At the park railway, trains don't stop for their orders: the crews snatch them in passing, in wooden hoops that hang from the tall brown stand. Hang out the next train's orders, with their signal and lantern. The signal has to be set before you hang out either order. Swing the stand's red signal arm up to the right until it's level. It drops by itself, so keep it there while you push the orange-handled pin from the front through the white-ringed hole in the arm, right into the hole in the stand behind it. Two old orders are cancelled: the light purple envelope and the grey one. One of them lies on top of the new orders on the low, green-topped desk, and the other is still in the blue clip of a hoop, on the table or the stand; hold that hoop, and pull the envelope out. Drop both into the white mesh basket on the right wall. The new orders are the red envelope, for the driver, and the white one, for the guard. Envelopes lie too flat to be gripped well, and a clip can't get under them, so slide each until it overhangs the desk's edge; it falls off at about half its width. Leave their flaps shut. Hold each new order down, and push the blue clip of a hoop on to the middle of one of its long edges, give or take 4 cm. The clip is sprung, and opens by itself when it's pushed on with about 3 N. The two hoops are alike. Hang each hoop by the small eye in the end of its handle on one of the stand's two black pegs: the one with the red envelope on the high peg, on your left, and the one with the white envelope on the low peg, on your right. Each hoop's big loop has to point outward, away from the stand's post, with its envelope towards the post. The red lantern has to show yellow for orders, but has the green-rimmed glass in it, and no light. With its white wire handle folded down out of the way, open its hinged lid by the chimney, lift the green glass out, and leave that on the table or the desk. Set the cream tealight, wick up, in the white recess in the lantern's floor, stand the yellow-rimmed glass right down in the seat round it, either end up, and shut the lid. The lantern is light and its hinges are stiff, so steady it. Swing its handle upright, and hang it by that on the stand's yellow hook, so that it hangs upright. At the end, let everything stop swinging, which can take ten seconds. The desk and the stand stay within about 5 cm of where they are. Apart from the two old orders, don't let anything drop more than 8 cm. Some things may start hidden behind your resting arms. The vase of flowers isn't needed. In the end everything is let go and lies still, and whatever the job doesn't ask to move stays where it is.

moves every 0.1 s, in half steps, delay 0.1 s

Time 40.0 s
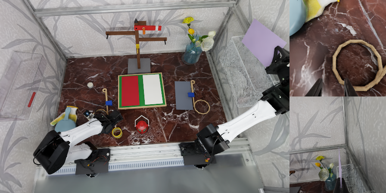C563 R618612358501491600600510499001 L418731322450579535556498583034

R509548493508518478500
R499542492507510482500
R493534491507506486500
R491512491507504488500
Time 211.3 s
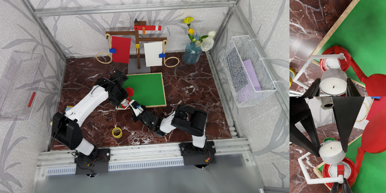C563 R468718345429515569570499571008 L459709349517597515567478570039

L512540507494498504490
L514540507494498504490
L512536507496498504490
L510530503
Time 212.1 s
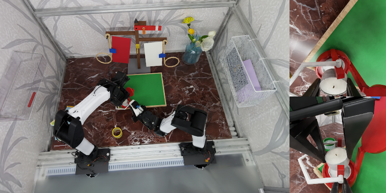C563 R468718345429515569570499571008 L461713351517597515567478571039

L504518500
L500512500
L500502502
hold
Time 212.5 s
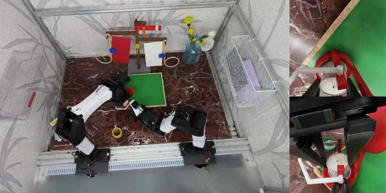C563 R468718345429514569570499571008 L461716350515598512567481572039

hold
L500504504
L502508506
L503514508
L502518506
L500520504
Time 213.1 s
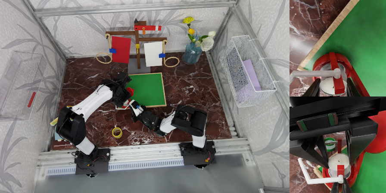C563 R468718345429514569570499571008 L462716351515598513567480572039

L498516502
L498512500
L498508500
L496506500
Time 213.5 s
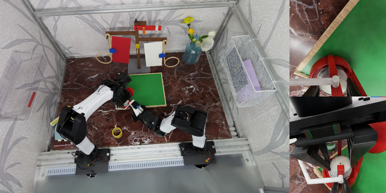C563 R468718345429514569570499571008 L462718352515598513567480572039

L496506498
L496506498
L496506498
L498504500
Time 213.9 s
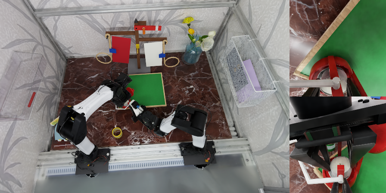C563 R468718345429514569570499571008 L462719352515598513567480572039

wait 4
L498500498
L494500496
L492502493
L493502491
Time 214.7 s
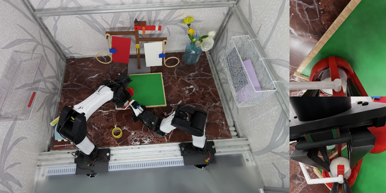C563 R468718345429515569570499571008 L462719352515598513567480572039

L493502489
L495502492
L494502494500502500514
L494502494500502500506
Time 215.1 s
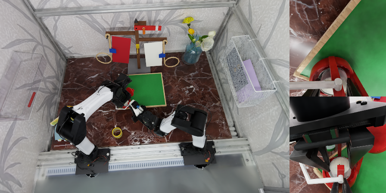C563 R468718345429515569570499571008 L462719352516598514567479572040

L495500492
L491502489
L491502489
L491502489
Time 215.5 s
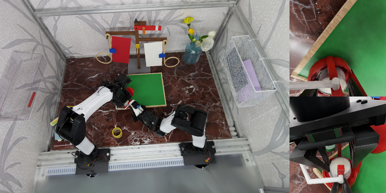C563 R468718345430515569570499571008 L462719352517597515567477571045

L491502489
L491502489
L493490491
L494476494
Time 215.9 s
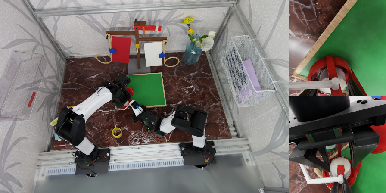C563 R467718345429515569570499572008 L462719352517597515567477570045

L495456492
R504500506 L497438492
R504500506 L496412494504500500500
R502500504 L496394494508500499500
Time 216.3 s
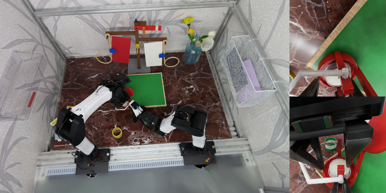C563 R467718345429515569569499572008 L460716348513599509568484572045

L481398485508504499490
L464414471508508499490
L464442471504510498494
L456460469504514500500
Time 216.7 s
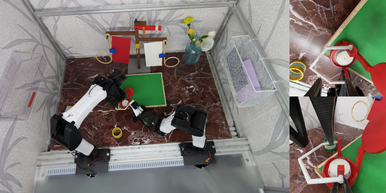C563 R467718345429515569570499572008 L455703344512599510569485570035

L452476463502518500500
L449484458502520502500
L455494451502524500500
L466506445502528500500
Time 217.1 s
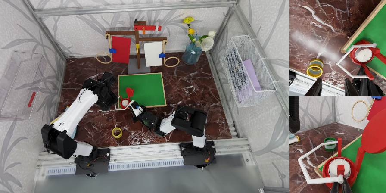C563 R467718345429515569570499572008 L445701336509599506574489566035

L472516446502530502500
L484526449502530500500
L491532453504528500500
L497538456504528500500
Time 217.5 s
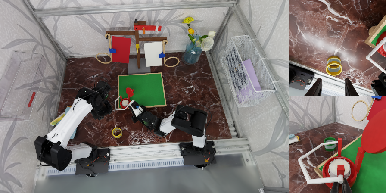C563 R467718345429515569570499572008 L438706324506600500583495556035

L512542465506526500500
L528546474510524499500
L535548484510520499500
L532530504514512495500
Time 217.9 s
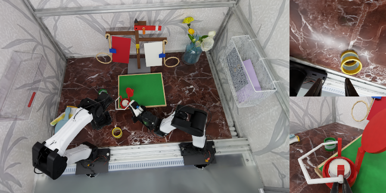C563 R467718345429515569570499572008 L437716312501600494590502544035

L535522514515506493500
L537518517517502491500
L539520513515504493500
L537516513513502493500
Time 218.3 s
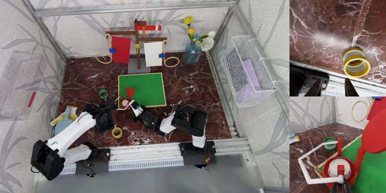C563 R467718345429515569570499572008 L439722309498600493593504537035

L535512518513500491500
L533510518513498491500
L531510518513498491500
L533508516511498491500
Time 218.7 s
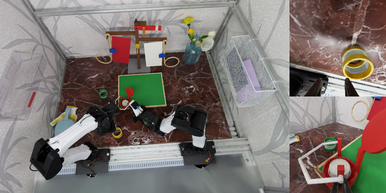C563 R467718345429515569570499572008 L440725307498600493594505534035

L533506516511498491500
L533506516511498491500
L529502518511498493500
L527498522511496493500
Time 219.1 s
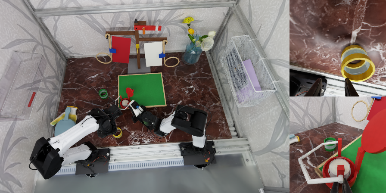C563 R467718345429515569570499572008 L441727306498600494594504533035

L524496524511496493500
L524496524511496491500
L525494522509496491500
L525494522509496491500
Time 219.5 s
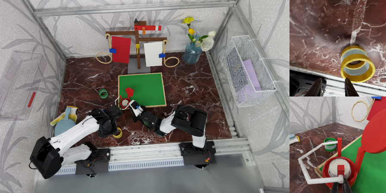C563 R467718345429514569570499572008 L442728306498600494594504533035

L521494517509498493500
L517494515506498494500
L513492511504500494500
L509494509
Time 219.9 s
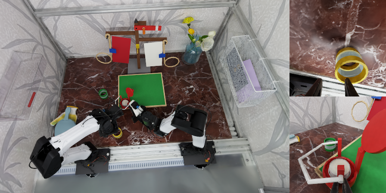C563 R467718345429514569570499572008 L444728308500600497594501535035

L506494504
hold
hold
hold
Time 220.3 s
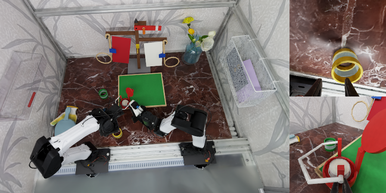C563 R467718345429514569570499572008 L445727309501600498594499535035

hold
L498508496
L498518496
L498526496
L497536492
L497538492
L497538492
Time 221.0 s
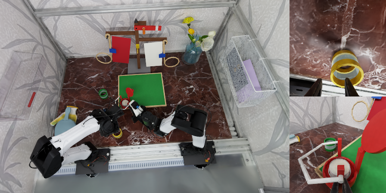C563 R467718345429514569570499572008 L445729309502600499594499535035

L498538494
L498538494
L498530494
L498520496
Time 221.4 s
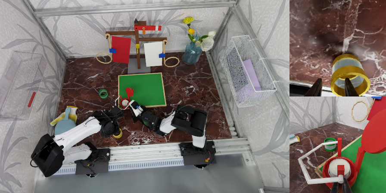C563 R467718345429514569570499572008 L445734308501600499594499535035

L498512494498500500465
L497512492498500502465
L495512492498500502487
L495512492498500502495
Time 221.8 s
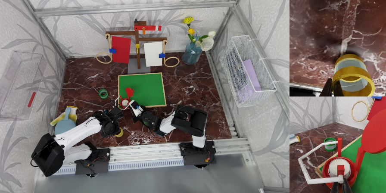C563 R467718345429514569570499572008 L445734309502600499594498535006

L495512492498500504495
L495512492498500504495
L495512492
L495512492
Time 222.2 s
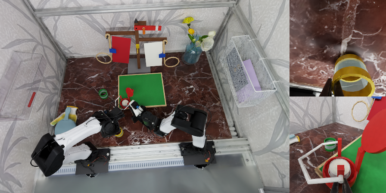C563 R467718345429514569570499572008 L445734309502600500594498535006

L495484492
L493458491
L498422506496494500495
L504388522500490498495
L508370535500484496495
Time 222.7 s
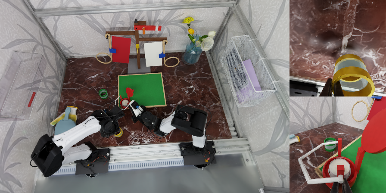C563 R467718345429514569570499572008 L446729310502600499594499535006

L500372534498482500495
L496380534494478502495
L497386538494474504495
L501394548494470502495
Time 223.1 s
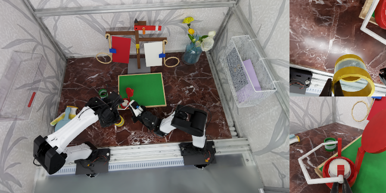C563 R467718345429514569570499572008 L449708319505600504590493543006

L504398556494466500495
L506424561496464500495
L506444561496464498495
L503464548496468498495
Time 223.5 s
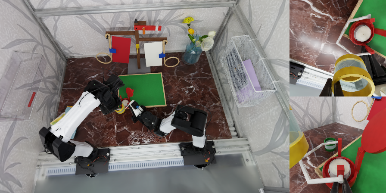C563 R467718345429514569570499572008 L452694331506600506582492557006

L503488542498472498495
L504502534498478498495
L504510532500480498495
L505508536504482496495
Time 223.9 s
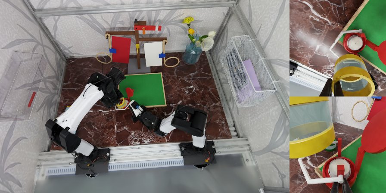C563 R467718345429514569570499572008 L453694337505600504574494567006

L506500532506486494495
L504502524506490494495
L503504518504494496495
L503510512
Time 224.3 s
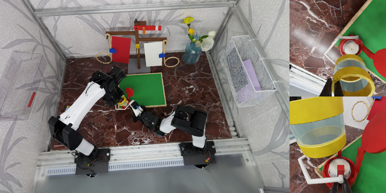C563 R467718345429514569570499572008 L454695341506600505570492571006

L501514510
L499516508
L499514508
L499508508
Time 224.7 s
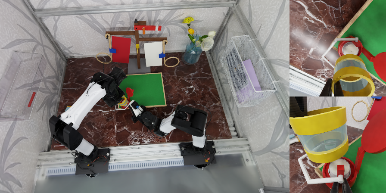C563 R467718345429514569570499572008 L454698341506600505570492571006

L499502508
L499498508
L500498506
L498498504
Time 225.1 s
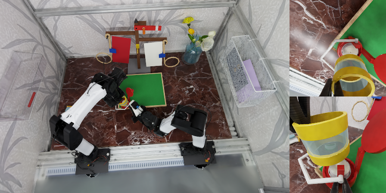C563 R467718345429514569570499572008 L454699342507600506570491571006

L498498504
L498498504
L498498504
hold
hold
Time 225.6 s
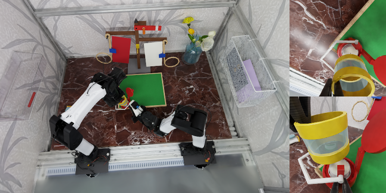C563 R467718345429514569570499572008 L454699342507600506569491572006

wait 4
L496508502494500500495
L490520503488500501495
L495526510488502501495
L503526510490504501495
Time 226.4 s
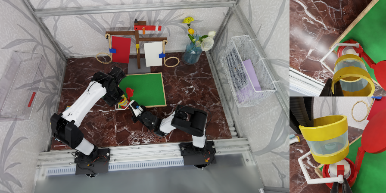C563 R467718345429514569570499572008 L453701343507600503567493574006

L513522511494506500495
L519520515
L519520515
L517520515
